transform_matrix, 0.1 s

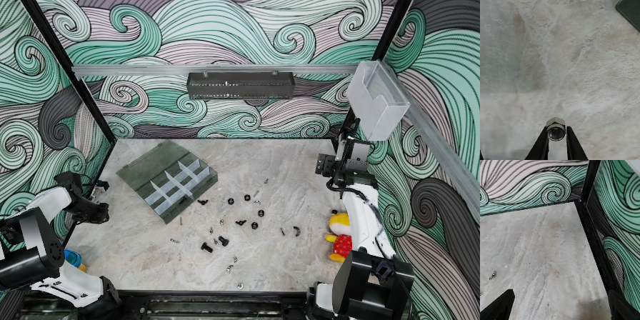R 400 -400 245, 76 -15 -64, -20 -98 0, 92. L 284 430 65, 20 -3 -98, -9 -100 1, 17. Camera -109 -85 866, 64 1 -76, 1 -100 -1
right matrix: 0.623 -0.197 0.757 0.400 -0.128 -0.980 -0.150 -0.400 0.772 -0.003 -0.636 0.245; gripper: 0.092
left matrix: 0.976 -0.088 0.198 0.284 -0.084 -0.996 -0.027 0.430 0.199 0.010 -0.980 0.065; gripper: 0.017

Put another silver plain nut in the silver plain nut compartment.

left matrix: 0.975 0.047 0.219 0.301 0.054 -0.998 -0.027 0.402 0.217 0.038 -0.975 0.084; gripper: 0.000
